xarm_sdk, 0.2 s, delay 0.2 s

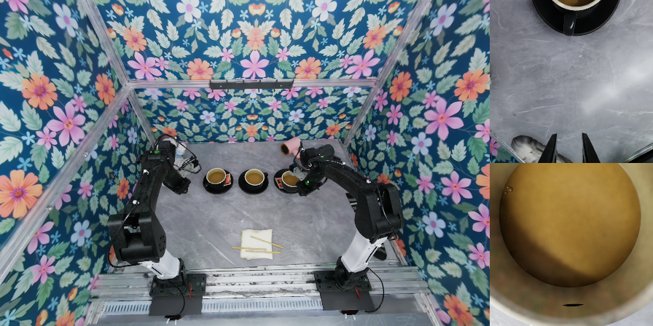R 343 -210 90, 10 9 -99, 53 -85 -3, 19. L 317 308 173, 16 -12 -98, -61 -79 0, 21. Camera -126 67 876, 64 -2 -77, -2 -100 0
right.set_servo_cartesian([342.9, -209.5, 90.4, -178.4, -7.7, 31.8])
right.set_gripper_position(165)
left.set_servo_cartesian([316.9, 308.2, 173.1, 179.8, -11.5, -37.5])
left.set_gripper_position(187)

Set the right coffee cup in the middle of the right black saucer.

right.set_servo_cartesian([395.6, -211.7, 88.7, -180.5, -12.5, 27.0])
right.set_gripper_position(0)
left.set_servo_cartesian([317.0, 308.1, 173.2, 179.8, -11.5, -37.5])
left.set_gripper_position(194)
